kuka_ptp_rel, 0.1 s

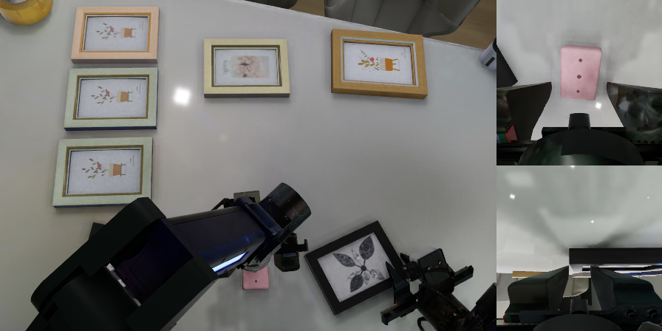R joints -38 151 28 67 -47 -47, 288 -304 22, 73 38 -57, -45 89 1, 28. L joints -49 143 83 -25 3 -53, 282 -55 31, 0 -9 -100, -12 99 -9, 66. Camera 153 -13 846, 35 -3 -94, 2 -100 4

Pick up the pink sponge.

R: PTP_REL {A1 0.06, A2 -0.22, A3 0.02, A4 -0.47, A5 0.03, A6 -0.05}
R: GRIP(0.0)
L: PTP_REL {A1 0.00, A2 0.44, A3 0.04, A4 0.40, A5 0.00, A6 -0.01}
